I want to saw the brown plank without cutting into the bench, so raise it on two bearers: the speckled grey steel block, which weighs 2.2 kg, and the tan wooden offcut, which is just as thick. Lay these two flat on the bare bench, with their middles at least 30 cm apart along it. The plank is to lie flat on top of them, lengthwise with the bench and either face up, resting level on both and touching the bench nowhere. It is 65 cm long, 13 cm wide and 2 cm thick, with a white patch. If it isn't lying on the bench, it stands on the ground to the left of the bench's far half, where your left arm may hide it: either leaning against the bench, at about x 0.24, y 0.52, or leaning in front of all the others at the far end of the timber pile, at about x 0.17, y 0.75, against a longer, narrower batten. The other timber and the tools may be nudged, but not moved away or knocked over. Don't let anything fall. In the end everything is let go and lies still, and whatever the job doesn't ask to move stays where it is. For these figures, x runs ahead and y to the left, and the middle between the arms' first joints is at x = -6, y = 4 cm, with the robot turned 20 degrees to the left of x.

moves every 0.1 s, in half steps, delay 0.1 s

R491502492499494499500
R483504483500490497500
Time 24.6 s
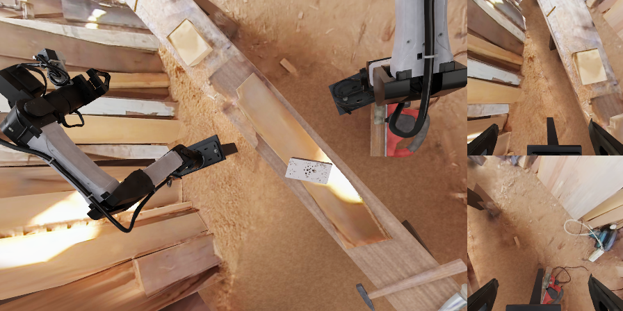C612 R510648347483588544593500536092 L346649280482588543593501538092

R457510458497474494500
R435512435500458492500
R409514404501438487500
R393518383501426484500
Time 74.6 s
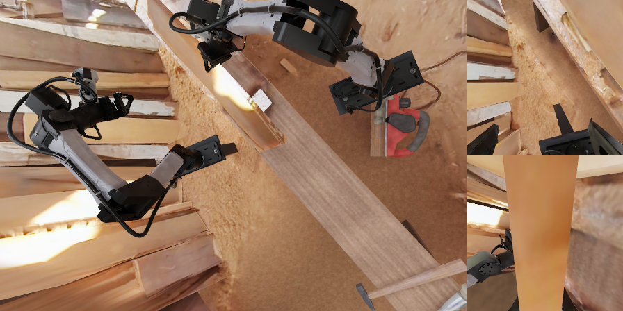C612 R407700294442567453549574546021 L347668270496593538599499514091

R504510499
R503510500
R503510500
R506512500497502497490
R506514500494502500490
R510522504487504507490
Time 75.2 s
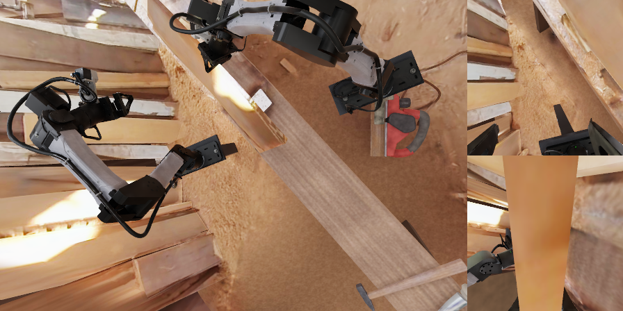C612 R407701293442566452548575546021 L348668270496592538599499514091

R513528510482506513490
R517530517475508520490
R519528524470508524490
R519526535469508526490
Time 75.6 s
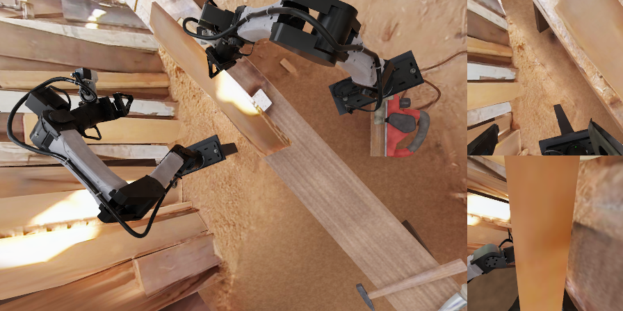C612 R408705290436553444538585537021 L348668270496592538599499514091

R517526540468508524490
R516526538473508519490
R513526538476508513490
R510528535486510506514
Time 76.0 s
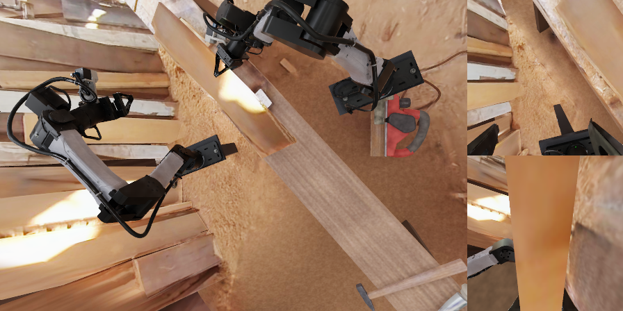C612 R410709291429532437522595523021 L348668270496592538599499514091

R509530534490510499513
R507532532496510496533
R500518534499510499521
R497514534499510499523
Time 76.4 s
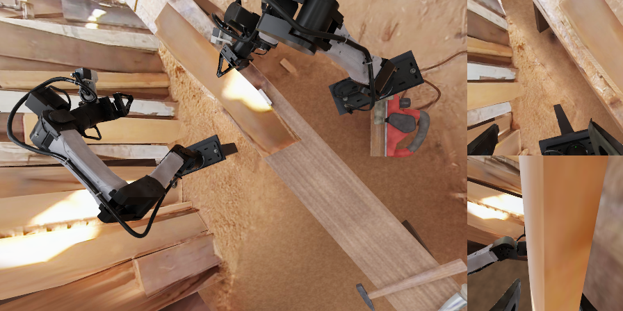C612 R412713291429527435519596518050 L348668270496592538599499514091

R496524535499512493513
R496524535499514493508
R495518537500514494500
R499514544500516494500
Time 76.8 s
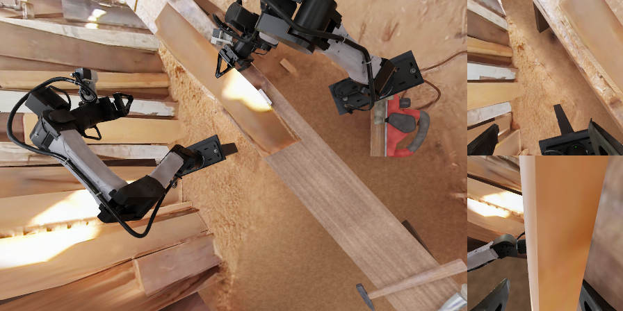C612 R412714291429525434518597518068 L348668270496592538599499514091

R503516551500516494500
R517516568501516493500
R529516579501514493500
R536512592501512496500
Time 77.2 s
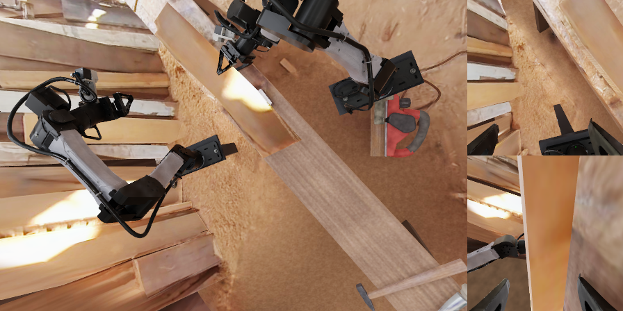C612 R414715294429525434519597517068 L348668270496592538599499514091

R537506599504514499500
R533494600507516499500
R529482596511514500500
R520458585514512503500
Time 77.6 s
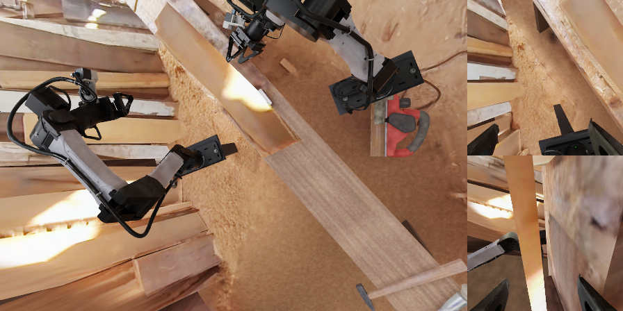C612 R422715303430524433523597510068 L348668270496592538599499514091

R512434579520512508500
R503416571521510513500
R499408566520508514500
R497426557517508511500
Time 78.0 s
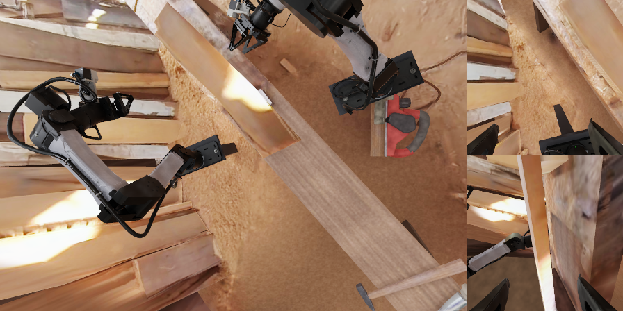C612 R426709309429525434525596510068 L348668270496592538599499514091

R497446551517508508500
R497464542514508506500
R496472541513510504500
R496476538511510503500
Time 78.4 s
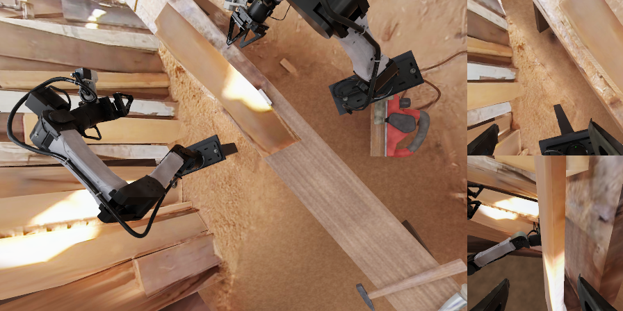C612 R426704311429525434522597513068 L348668270496592538599499514091

R496476538510510501500
R496476538510510501500
R496476538510510501500
R496476538508510500500
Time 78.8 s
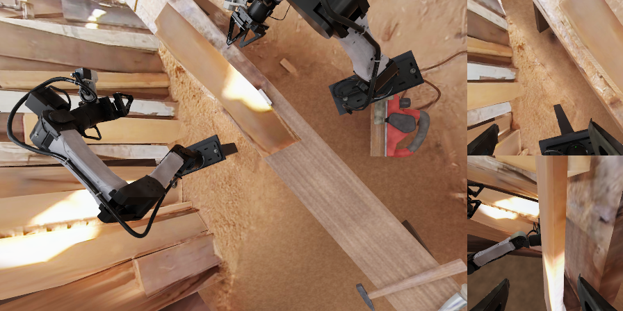C612 R426704311429525435521597514068 L348668270496592538599499514091

R496476538508510500500
R496476538508510500500
R495476540510510501500
R495476540510510501500
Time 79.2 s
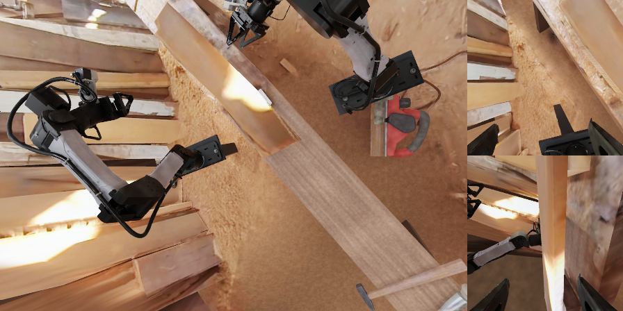C612 R426704311429525434521597514068 L348668270496592538599499514091

R495476540508510500500
R496478538508512500500
R500500500500500500500
R500500500
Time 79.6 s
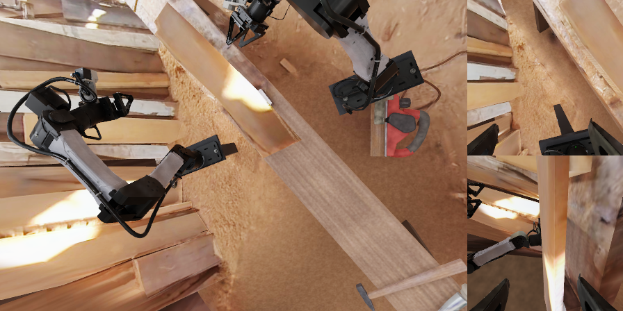C612 R426703311429525434520597514068 L348668270496592538599499514091

R501502504
R501504510500504494500
R503508511501506493500
R501508513501506493500
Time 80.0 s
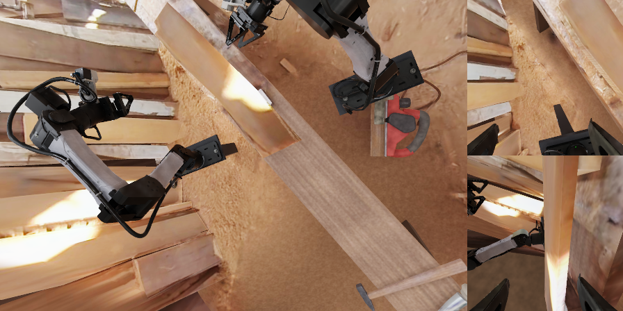C612 R426702311429522433517597514068 L348668270496592538599499514091

R501508513501506493500
R501508513501506493500
R503508514501506493500
R501508513501506493500
R503508514501506493500
R503508514500506492500
R501508513501506493500
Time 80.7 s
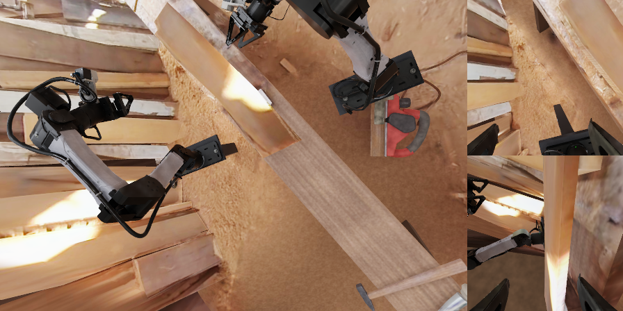C612 R426702311429522433517597514068 L348668270496592538599499514091

R501508513501506493500
R501508516500506492500
R501508513500506492500
R500508514501506493500
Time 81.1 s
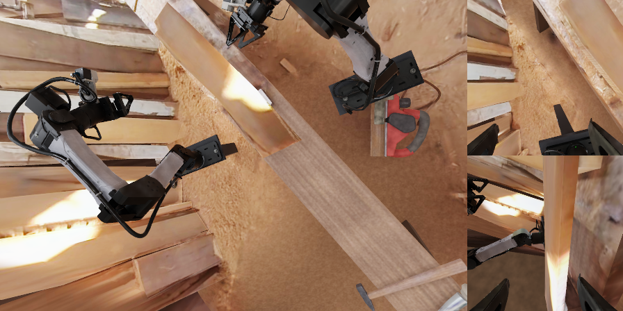C612 R426702310429522433517598514069 L348668270496592538599499514091

done
